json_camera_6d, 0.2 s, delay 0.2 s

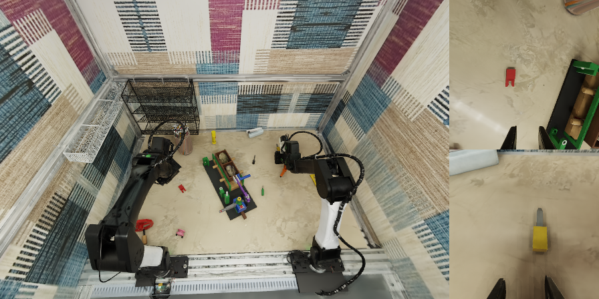R 309 26 1075, -7 -19 98, 100 -7 6, 36. L -223 105 815, 3 27 96, 68 -71 18, 20. Camera 889, 0 -63 -78
{"right": {"position": [0.309, 0.026, 1.075], "rotation": [-0.056, -0.979, -0.197, 0.996, -0.070, 0.062], "gripper": 0.036}, "left": {"position": [-0.223, 0.105, 0.815], "rotation": [-0.733, -0.648, 0.209, 0.680, -0.712, 0.176], "gripper": 0.020}}

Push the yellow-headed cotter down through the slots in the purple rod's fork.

{"right": {"position": [0.320, 0.011, 1.073], "rotation": [-0.023, -0.964, -0.264, 0.999, -0.029, 0.017], "gripper": 0.037}, "left": {"position": [-0.223, 0.105, 0.815], "rotation": [-0.733, -0.648, 0.209, 0.680, -0.712, 0.176], "gripper": 0.020}}
